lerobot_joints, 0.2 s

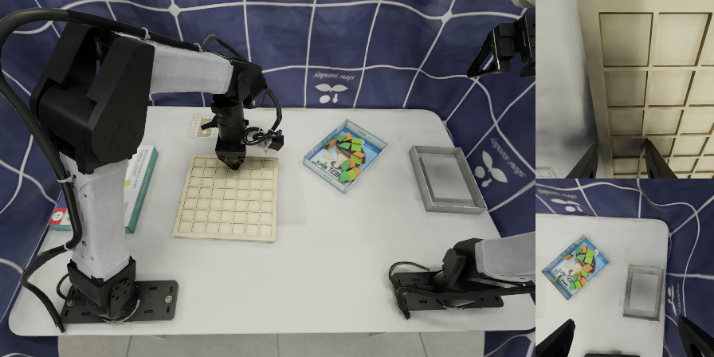R joints -13 78 99 -84 -7 -12, 280 -350 304, 46 3 -89, 3 -100 -1, 92. L joints -32 117 83 -56 1 63, 319 106 26, -1 -1 -100, -100 8 1, 40. Camera -105 57 571, 56 -4 -83, -4 -100 3
{"right_j1.pos": -12.6, "right_j2.pos": 78.3, "right_j3.pos": 98.7, "right_j4.pos": -84.2, "right_j5.pos": -6.6, "right_j6.pos": -12.3, "right_grip.pos": 100, "left_j1.pos": -32.2, "left_j2.pos": 117.4, "left_j3.pos": 83.3, "left_j4.pos": -56.3, "left_j5.pos": 1.1, "left_j6.pos": 62.7, "left_grip.pos": 43}

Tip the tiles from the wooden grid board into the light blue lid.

{"right_j1.pos": -12.6, "right_j2.pos": 78.3, "right_j3.pos": 98.7, "right_j4.pos": -84.2, "right_j5.pos": -6.6, "right_j6.pos": -12.3, "right_grip.pos": 100, "left_j1.pos": -31.8, "left_j2.pos": 118.4, "left_j3.pos": 82.7, "left_j4.pos": -55.6, "left_j5.pos": 0.5, "left_j6.pos": 64.1, "left_grip.pos": 0}
